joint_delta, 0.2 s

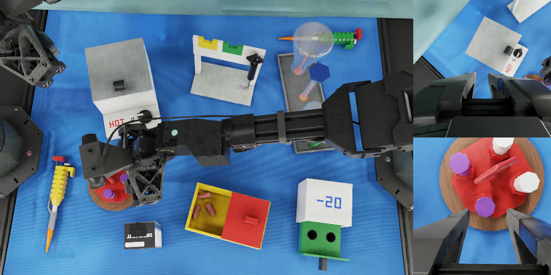R joints 3 42 -24 10 44 -19, -51 163 73, -14 48 -87, 96 28 0, 32. L joints 20 -38 32 13 75 -23, 123 264 272, 34 -24 -91, -73 -68 -9, 16. Camera -180 4 819, 27 0 -96, 3 -100 1

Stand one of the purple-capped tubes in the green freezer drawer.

R504510493500496502501 L500500500500500500499
